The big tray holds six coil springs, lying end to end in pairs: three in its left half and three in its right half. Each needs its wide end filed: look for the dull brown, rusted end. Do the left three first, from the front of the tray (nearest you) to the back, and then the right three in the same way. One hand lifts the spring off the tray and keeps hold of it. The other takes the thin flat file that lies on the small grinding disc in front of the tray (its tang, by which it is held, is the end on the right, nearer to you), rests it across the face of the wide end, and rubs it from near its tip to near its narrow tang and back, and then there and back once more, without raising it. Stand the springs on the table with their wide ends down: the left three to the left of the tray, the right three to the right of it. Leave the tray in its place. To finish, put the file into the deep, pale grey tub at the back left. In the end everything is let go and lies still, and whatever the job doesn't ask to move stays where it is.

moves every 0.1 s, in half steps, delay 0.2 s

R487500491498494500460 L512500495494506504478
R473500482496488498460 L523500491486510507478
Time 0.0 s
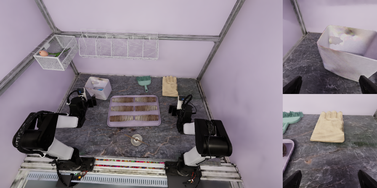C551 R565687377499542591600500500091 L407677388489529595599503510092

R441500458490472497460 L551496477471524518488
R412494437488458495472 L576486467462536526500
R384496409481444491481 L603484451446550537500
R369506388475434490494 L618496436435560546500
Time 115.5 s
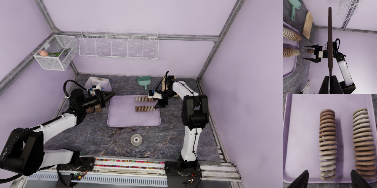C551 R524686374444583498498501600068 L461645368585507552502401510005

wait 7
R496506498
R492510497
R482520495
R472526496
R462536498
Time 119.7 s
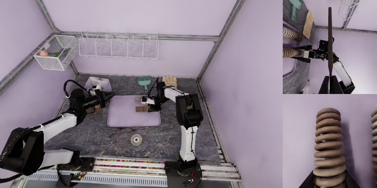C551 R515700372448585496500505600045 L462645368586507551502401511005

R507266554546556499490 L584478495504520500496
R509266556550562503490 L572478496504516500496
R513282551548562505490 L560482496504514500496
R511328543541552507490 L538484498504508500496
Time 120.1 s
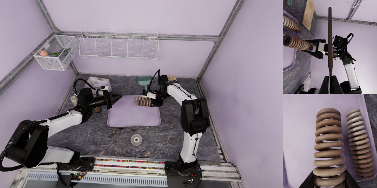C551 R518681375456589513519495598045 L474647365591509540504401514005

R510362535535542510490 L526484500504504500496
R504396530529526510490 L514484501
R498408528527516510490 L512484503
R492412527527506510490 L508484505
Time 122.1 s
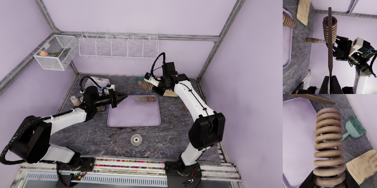C551 R520651382461580545547475585045 L481645365593509536505401512005

R502508498
R502504498
R502504498
hold
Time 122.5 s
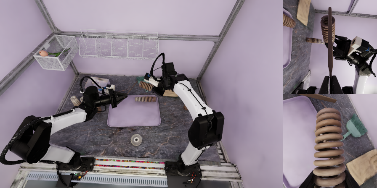C551 R520653382462581544547476585045 L481645365593509536505401512005

hold
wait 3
L502504508
L507510516496500500496
L507508514
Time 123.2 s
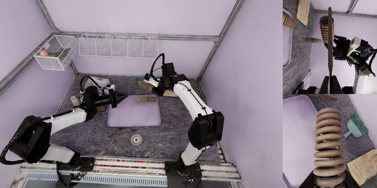C551 R520653382462581544547476585045 L481645365593509536505401512005

L504502508
L500496502
L500494500
L508498500500502500496
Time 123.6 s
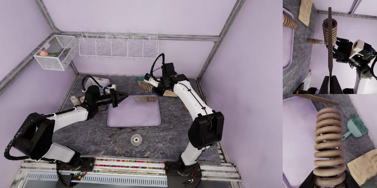C551 R520653382462581544547476585045 L482647367593510535506401513005

L516500499500504500496
L522502497500506500496
L522506495498506500496
L516504495
L510500497
L508498500500502500496
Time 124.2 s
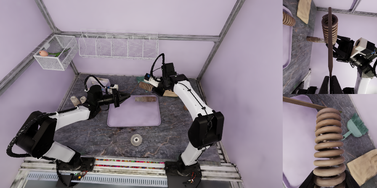C551 R520653382462581544547476585045 L485647366594510532506401514005

L506498500
L506500498
L506504496500502500496
L506504496
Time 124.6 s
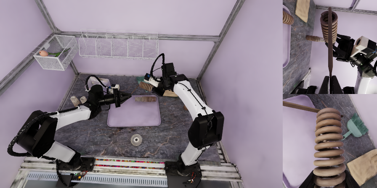C551 R520653382462581544547476585045 L487647365594510531506401513005

L508504496
L508502494500504500496
L500500500500500500496
hold
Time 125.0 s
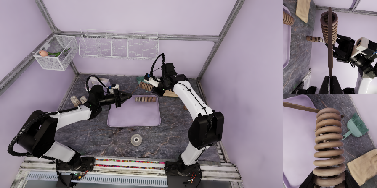C551 R520653382462581544547476585045 L487647366594510532506401513005

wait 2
L500500492
L497500484
L497500484
L497500484
L504500496
L508502505
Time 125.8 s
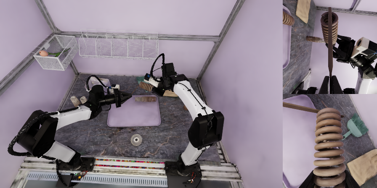C551 R520653382462581544547476585045 L487647366594511532506401513005

L515504521
L522506537
L529508548498502500496
L531506552
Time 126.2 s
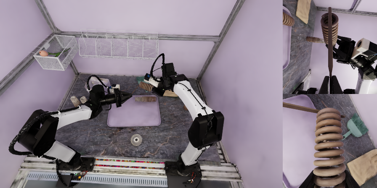C551 R520653382462581544547476585045 L488647367594511533507401514005

L531504552
L531508550
L529512546
L529514544
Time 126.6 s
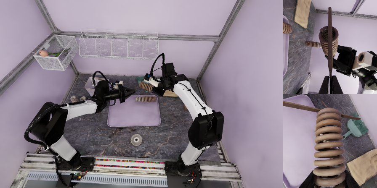C551 R520653382462581544547476585045 L493648376594511533507401514005

L526512538
L524512535
L511510509
L499508486
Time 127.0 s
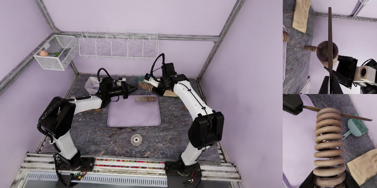C551 R520653382462581544547476585045 L497649384594511534506401513005

L488504465
L481502449
L474488437
L472476436
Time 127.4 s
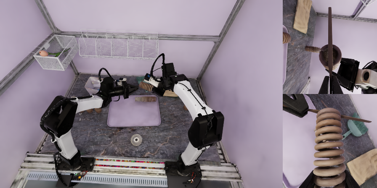C551 R520653382462582544547476585045 L497651383593512533507401515005

L472476436
L472482436
L474488437
L474490439502504498496
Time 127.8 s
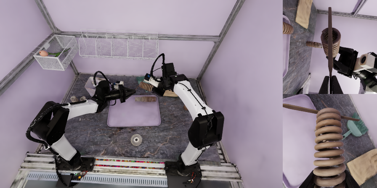C551 R520653382462582544547476585045 L492649375594512533507401515005

L477492447
L481494451
L493496476
L504500500
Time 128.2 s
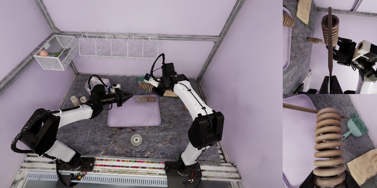C551 R520653382462581544547476585045 L488648367594511533507401514005

L515504521
L522506537
L529506548
L529506550500504500496
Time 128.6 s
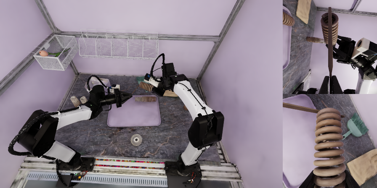C551 R520653382462581544547476585045 L489648367594511533507401514005

L529504552
L529504552
L529510548
L527514544
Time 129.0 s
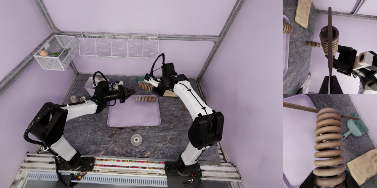C551 R520653382462582544547476585045 L493648376594511534507401514005

L524514539
L522514535
L511510509
L499508486
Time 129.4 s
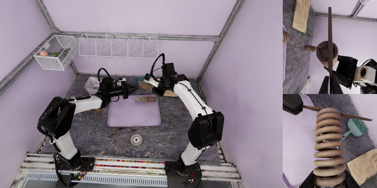C551 R520653382462582544547476585045 L497649384593511534506401513005

L488506465
L481502449498506500496
L474490437
L474474436504506498496
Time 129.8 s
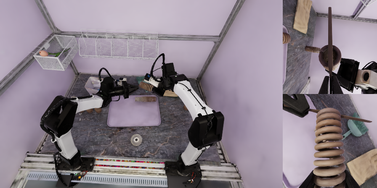C551 R520653382462581544547476585045 L497651384593512534507401515005

L474472434504504498496
L476476437504504498496
L483486451
L485492459
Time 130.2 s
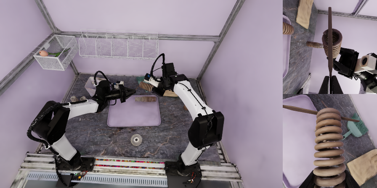C551 R520653382462581544546476585045 L493649375594512533507401515005

L488498463
L488498461
L490496465502506498496
L492496468502506498496
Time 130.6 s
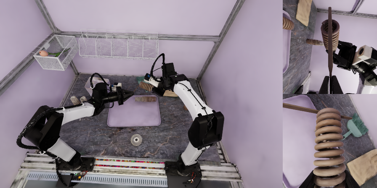C551 R520653382462581544546476585045 L490648370594512533507401514005

L492498468502506498496
L492494468502506498496
L492490468502506498496
L494488472504506498496
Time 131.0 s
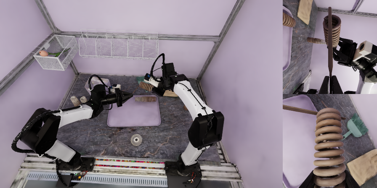C551 R520653382462581544546476585045 L489648367594512533507401515005

L497492476502506498496
L499498480
L499500482
L499500482
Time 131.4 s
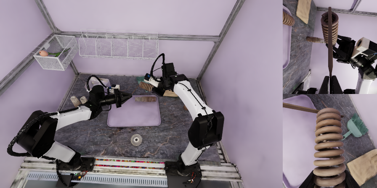C551 R520653382462581544546476585045 L488647366594511533507401514005

L499500482
L499498486
L501496488
L501496492
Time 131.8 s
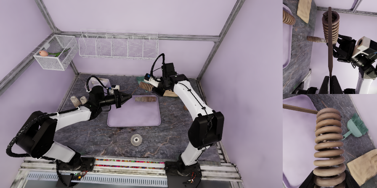C551 R520653382462581544546476585045 L487647365594511533507401514005

L503496492
L504496494
L504496494
L504496494
L504496494
L504496494
L504498494
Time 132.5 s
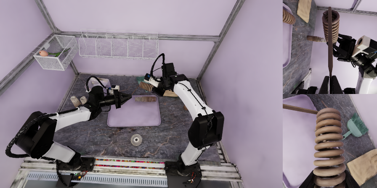C551 R520653382462581544547476585045 L487647364594511533507401514005

L502498496
L502498496
L502498496
L502498496
L502498496
L502498496
